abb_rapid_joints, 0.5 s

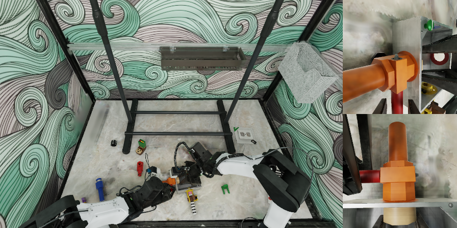R joints 44 108 52 -13 -32 -50, 212 19 24, -11 62 -78, 99 16 -1, 29. L joints -53 72 11 18 3 -71, 163 66 36, 39 -62 -68, 11 -70 71, 23. Camera -52 74 844, 63 -1 -78, -1 -100 1
T_ROB_R: MoveAbsJ [44.5,107.5,52.4,-12.9,-31.6,-50.0], vmax, fine, tool0;
T_ROB_R: g_MoveTo 29.2;
T_ROB_L: MoveAbsJ [-52.6,72.2,10.7,18.2,3.1,-70.9], vmax, fine, tool0;
T_ROB_L: g_MoveTo 22.6;

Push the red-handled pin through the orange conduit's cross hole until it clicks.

T_ROB_R: MoveAbsJ [44.7,107.2,52.0,-13.1,-31.5,-49.2], vmax, fine, tool0;
T_ROB_R: g_MoveTo 0.0;
T_ROB_L: MoveAbsJ [-51.8,58.9,10.4,5.1,3.2,-70.9], vmax, fine, tool0;
T_ROB_L: g_MoveTo 22.9;
